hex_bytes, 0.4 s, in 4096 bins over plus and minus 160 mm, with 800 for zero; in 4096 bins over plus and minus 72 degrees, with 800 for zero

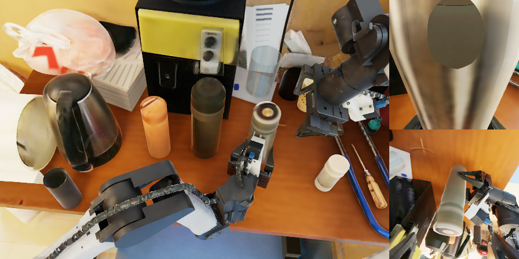R 216 475 393, -31 92 23, -10 21 -97, 92. L 170 656 427, 41 -4 91, 91 -3 -41, 60. Camera 735, 1 81 59, 100 -1 0

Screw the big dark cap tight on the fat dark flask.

7FB7FB7F78047FE7FC00080E8058017FF804805C9F
